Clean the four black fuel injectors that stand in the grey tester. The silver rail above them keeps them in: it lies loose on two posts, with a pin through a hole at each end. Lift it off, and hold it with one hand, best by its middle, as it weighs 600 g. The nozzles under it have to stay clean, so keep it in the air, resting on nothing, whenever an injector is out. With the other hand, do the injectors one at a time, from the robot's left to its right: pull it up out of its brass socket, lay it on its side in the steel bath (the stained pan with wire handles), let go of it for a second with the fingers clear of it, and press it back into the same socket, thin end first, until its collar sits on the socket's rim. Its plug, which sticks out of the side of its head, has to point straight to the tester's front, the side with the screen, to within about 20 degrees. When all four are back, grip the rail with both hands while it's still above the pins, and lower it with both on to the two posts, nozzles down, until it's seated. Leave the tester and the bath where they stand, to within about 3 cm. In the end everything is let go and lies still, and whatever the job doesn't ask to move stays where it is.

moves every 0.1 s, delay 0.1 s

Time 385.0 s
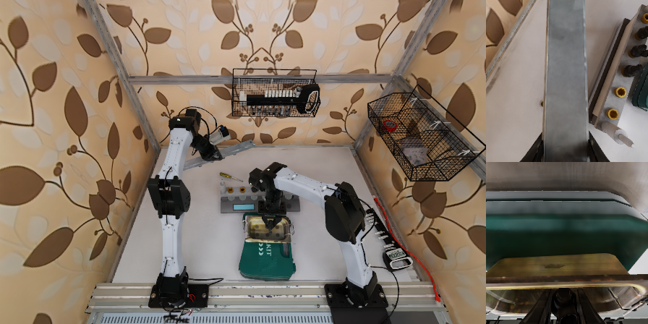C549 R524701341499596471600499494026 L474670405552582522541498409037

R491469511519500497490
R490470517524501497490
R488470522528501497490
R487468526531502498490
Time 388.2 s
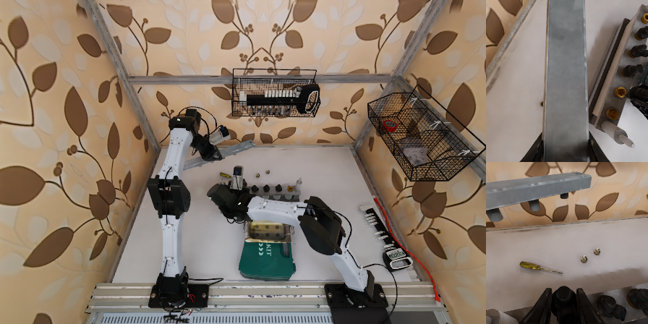C549 R496684384517531594598499482026 L474670405552582522541498409037

R504501500505503500490
R504503500504503500490
R504502501504503500490
R504501501504503500490
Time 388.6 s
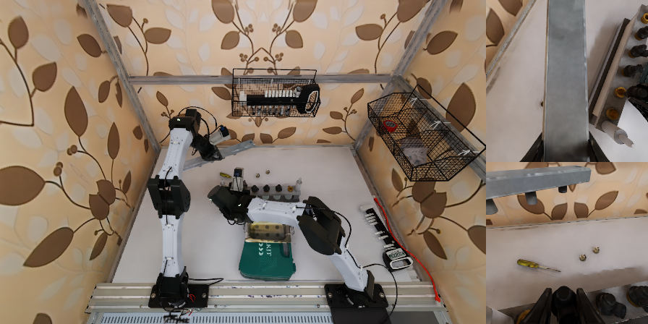C549 R496686383518531593598498482026 L474670405552582522541498409037

R505502500504502500490
R505502499504502500490
R504500500504502500490
R502494502505503501490
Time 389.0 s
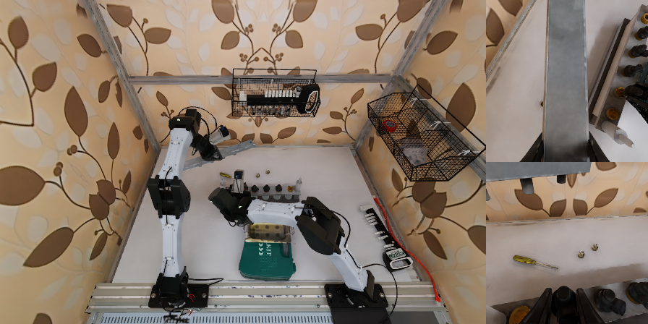C549 R497689383518532593598495482026 L474670405552582522541498409037

R502493502505503502490
R502493502505503502490
R502493502505502502490
R501493502504502502490
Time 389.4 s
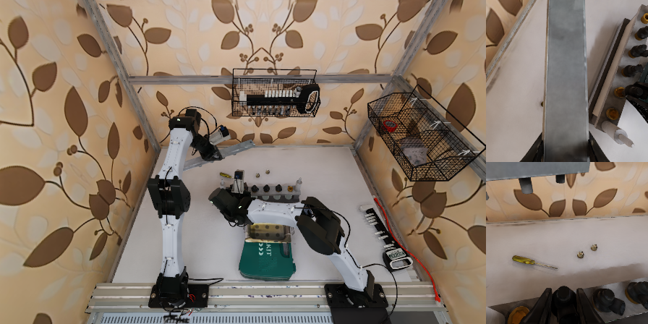C549 R498688383519530593598496481026 L474670405552582522541498409037

R501495501503502501490
R501496501
R500497501
hold
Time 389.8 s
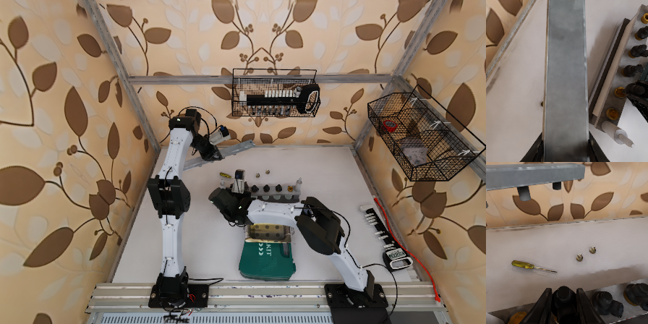C549 R498687383520528594598497479026 L474670405552582522541498409037

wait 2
R499502498
R499504497499499500490
R499504497
R499507496
R500510495
R500512495
R500514495
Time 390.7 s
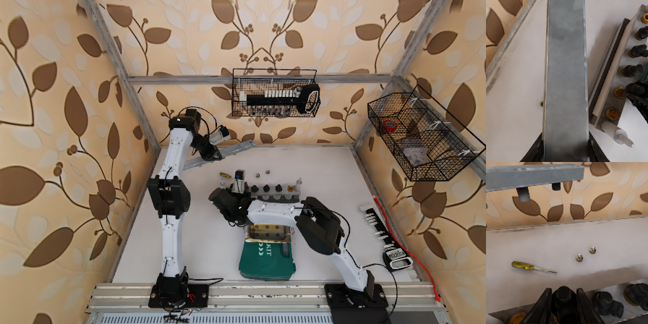C549 R498688383521528594598497479026 L474670405552582522541498409037

R500514495
R500514495
R500515495
R500517495
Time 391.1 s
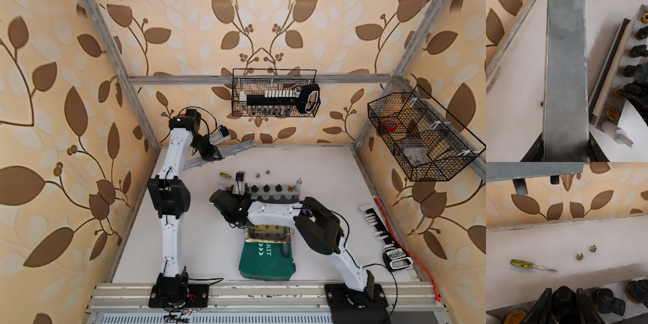C549 R498690383520527594598499479026 L474670405552582522541498409037

R500517495
R500518495498499498490
R501519495498499497490
R501518495497499497490
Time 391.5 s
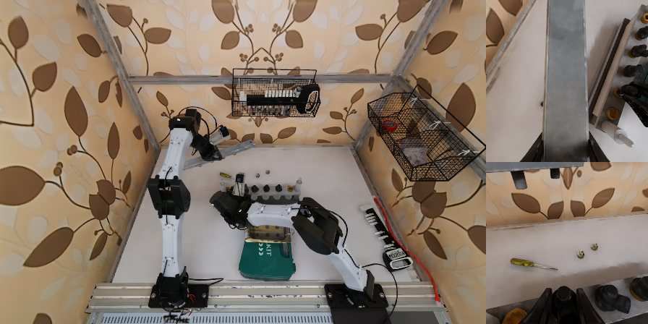C549 R498692383520527594598499479026 L474670405552582522541498409037

R502519495497499497490
R502519495497499496490
R503520495496499496490
R503523495496499496490
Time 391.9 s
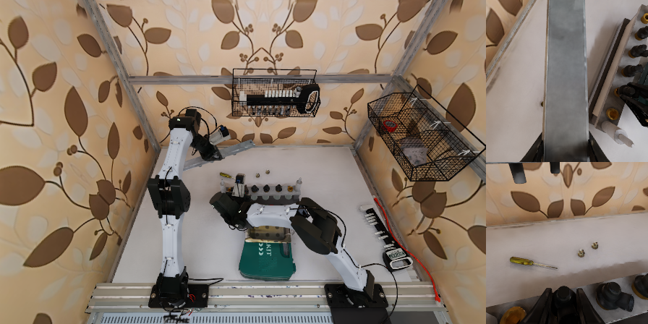C549 R498693383520527594598499479026 L474670405552582522541498409037

R503526496495499496490
R503528496495499495490
R503530496494499495490
R503530496494499495490
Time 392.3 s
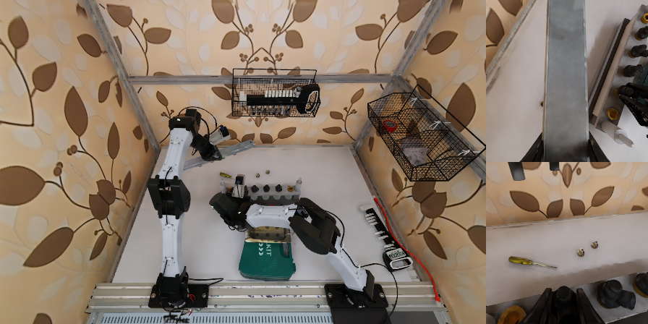C549 R498695383521526594598499478026 L474670405552582522541498409037

R503527496494498495490
R503525496494498495490
R503523496494498495490
R503523496494498495490
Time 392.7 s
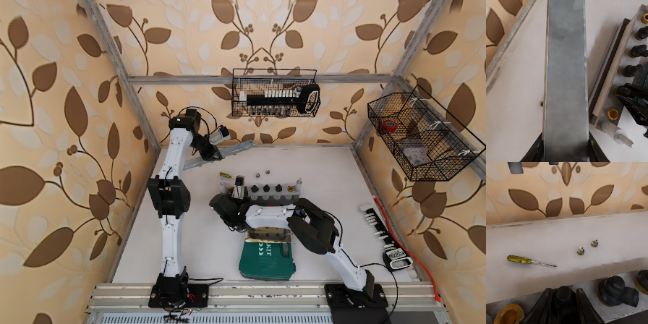C549 R498696383522526594597500478026 L474670405552582522541498409037

R503523496494498495490
R503523496494498495490
R503522496494498495490
R503522497494498496490
R503526496493497496490
R503529496492497497490
R503532495491496497490
R503534494490496497490
R503537494489494492490
R502540493487492488490
R502541493486492486490
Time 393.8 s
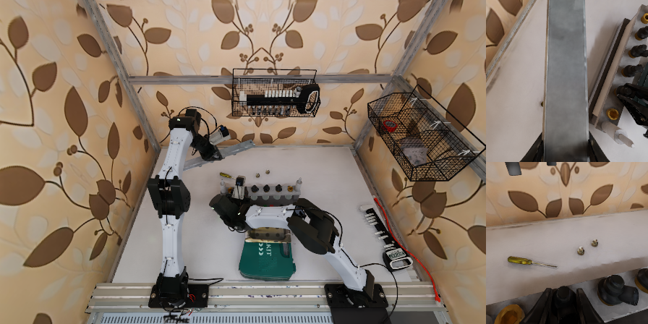C549 R498696383522525594597501477026 L474670405552582522541498409037

R502541493486492488490
R502541493486493490490
R502541493487493490490
R502541493487493490490
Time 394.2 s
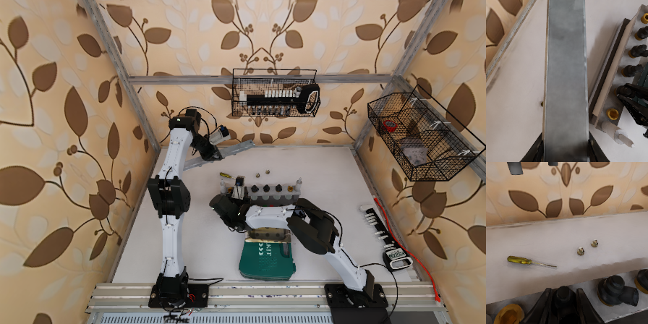C549 R498696383522525594597500478026 L474670405552582522541498409037

R502541493487493490490
R502541493486493490490
R502541493486493490490
R502541493487493490490
R502541493487493491490
R502541493486493490490
R502531494489494493490
R501521496492495495490
R501511498495497498490
R500501500498498500490
R500502500498498500490
R500503499497498499490
R500504499497497499490
R500503500497497499490
R500503500497497499490
R500504499497497499490
R500504499497497499490
R500503499497497499490
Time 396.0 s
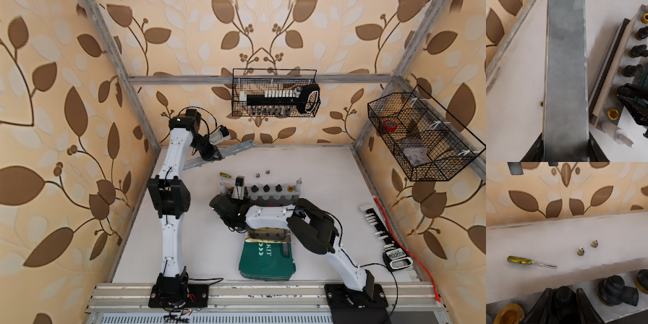C549 R498696383522525594597500478026 L474670405552582522541498409037

R500503500497497499490
R500503500497497499490
R500503499497497499490
R500503499497497500490
R500503500496497500490
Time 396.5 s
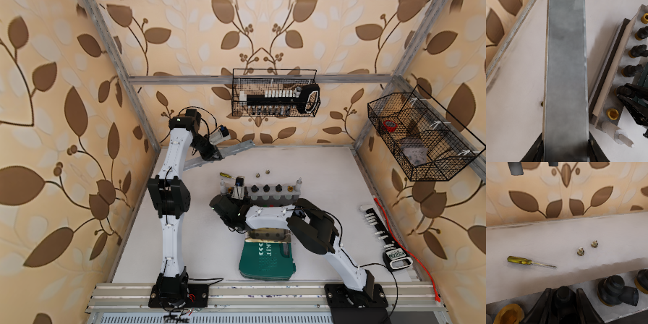C549 R498696383522525594598500478026 L474670405552582522541498409037

R500503500496497499490
R500504500496497499514
R500503499496497499512
R500503500496497499511
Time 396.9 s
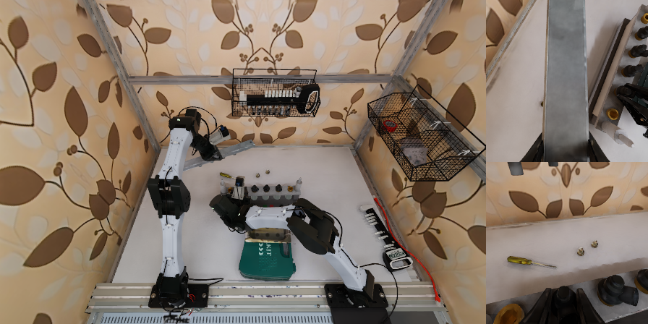C549 R498698383521527594598498479037 L474670405552582522541498409037

R499498500
R499495501
R499495501
R497492497
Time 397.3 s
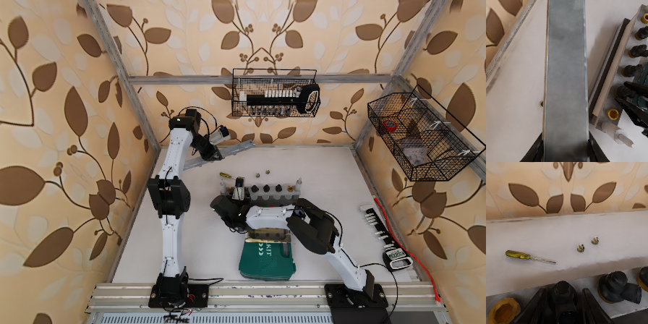C549 R498698383520528594598497480037 L474670405552582522541498409037

R496489493
R495480485
R494471479
R496465475501499502500
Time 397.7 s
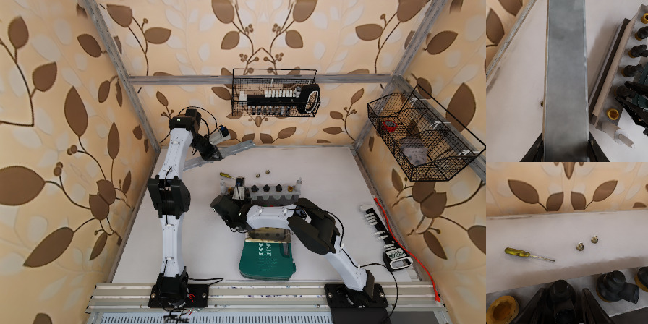C549 R499698381520530593598493481037 L474670405552582522541498409037

R497459473501499505500
R510461480497498507505
R520470487494497508505
R521481492494497506500
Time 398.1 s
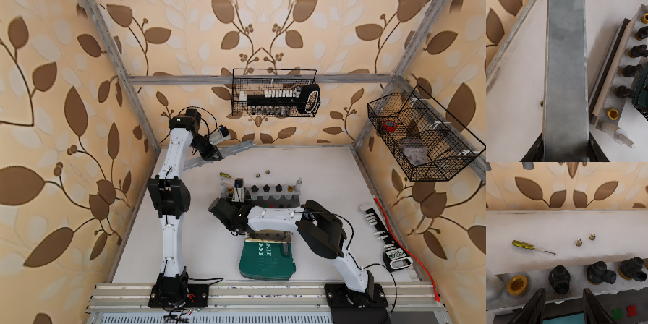C549 R500691374515536592599493486042 L474670405552582522541498409037

R517488497494497506500
R514491500495498506500
R512491500496498505500
R509487500498498505500
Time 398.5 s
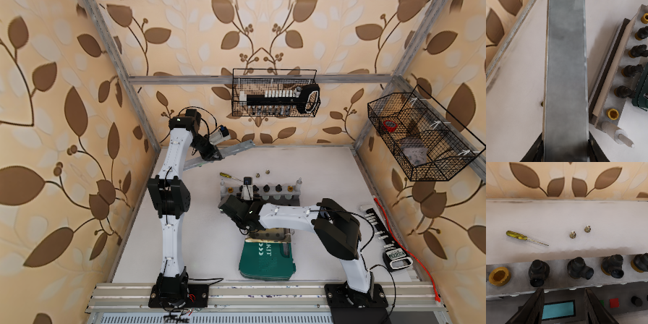C549 R507693373512546588599493490042 L474670405552582522541498409037

R507485501499498505500
R505485501500498505500
R505485502501498505500
R505484503501498504500
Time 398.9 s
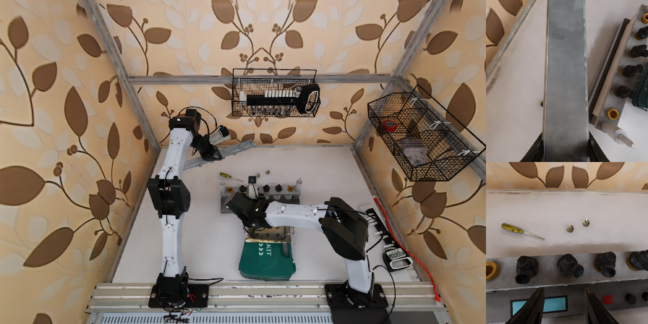C549 R510694372509552585600494493042 L474670405552582522541498409037

R504483503502499505500
R501481504503500505500
R498481503504500505500
R497482503505501504500
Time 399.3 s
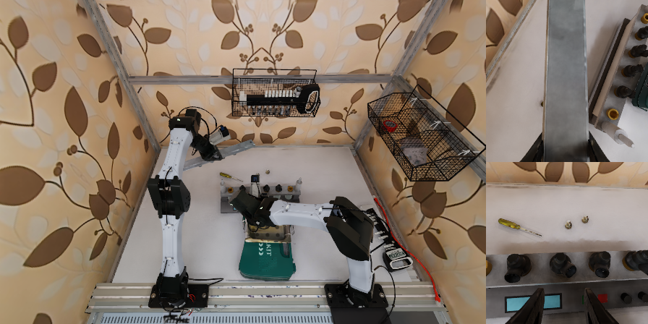C549 R511694373507555583600495495042 L474670405552582522541498409037

R497482503505501504500
R498481503506501504500
R498481503506501504500
R498482503506501504500
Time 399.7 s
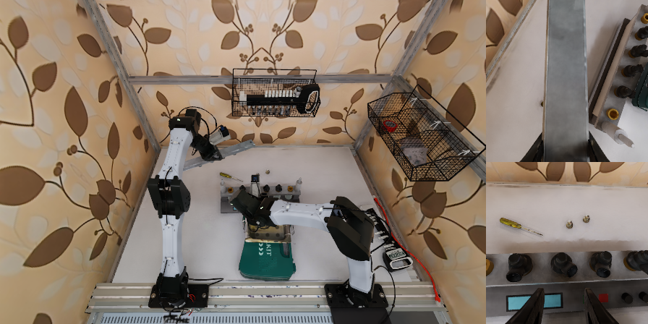C549 R511693373506554584600496496042 L474670405552582522541498409037

R499486503505502503500
R501492502503502501500
R501498502
R501499501
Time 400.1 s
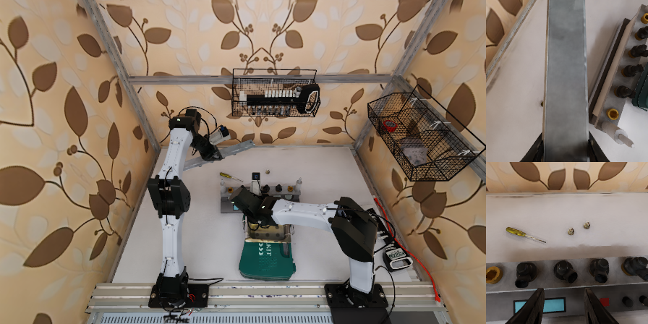C549 R511690373506552586600498494042 L474670405552582522541498409037

hold
hold
hold
hold
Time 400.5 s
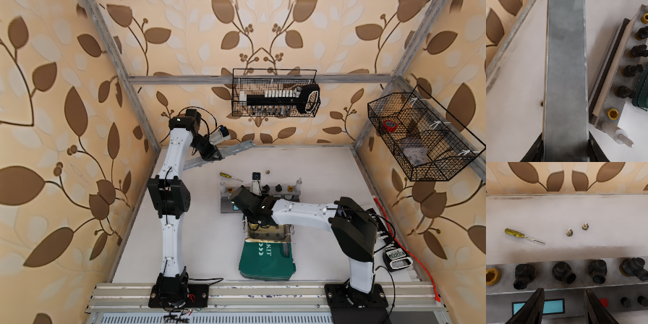C549 R511689374506551586600498494042 L474670405552582522541498409037

R497500502500499500500
R495500503501498501500
R493502507501496501500
R491504510501495502500
R494510513500495501500
R498518514499495500500
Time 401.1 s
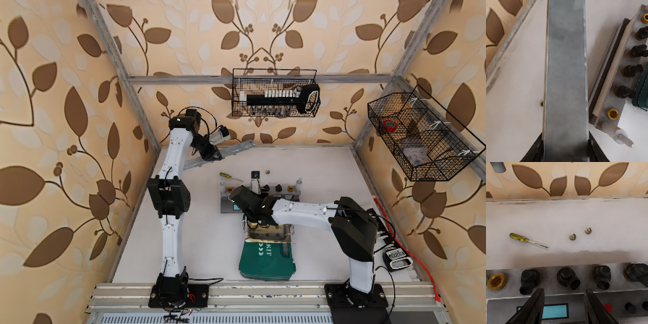C549 R510687376504548588600501495042 L474670405552582522541498409037

R499524514497496498500
R498528512496496497500
R496528509496496497500
R495525507496496498500
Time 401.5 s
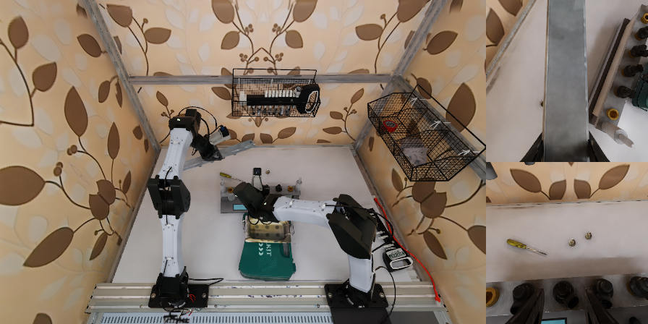C549 R511690381504548588600501495042 L474670405552582522541498409037

R495522506497496498500
R496522506496497498500
R497523506496497498500
R498523505496497498500
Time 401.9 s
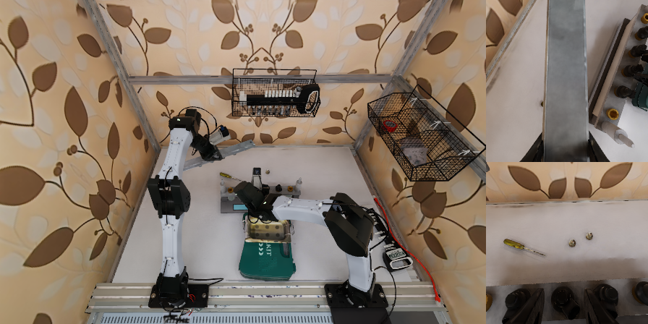C549 R512692383504548588600500495042 L474670405552582522541498409037

R497521504496497498500
R496519502497497498500
R495519500496497498500
R495518500496497498500
